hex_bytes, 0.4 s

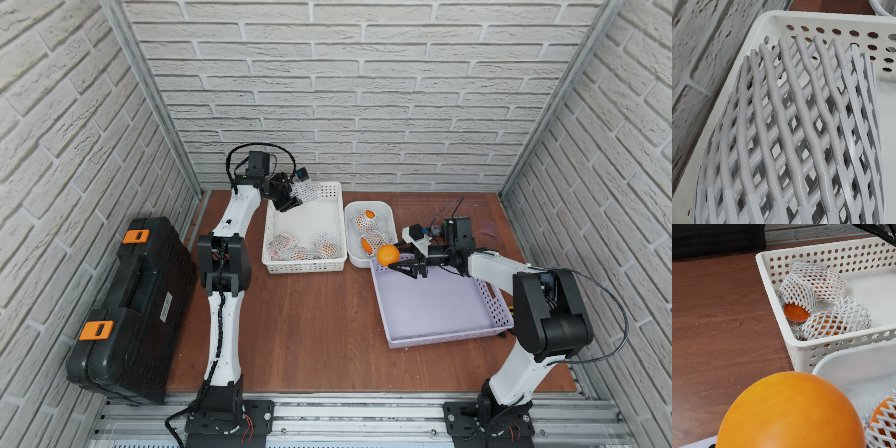R 163 754 494, -94 31 16, 18 4 98, 56. L -130 762 744, 53 67 52, 40 34 -85, 65. Camera 897, 0 78 63, 100 0 0

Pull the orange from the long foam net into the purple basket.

7B37A07767E07D180D7387F87EB8148117FA7E36B0
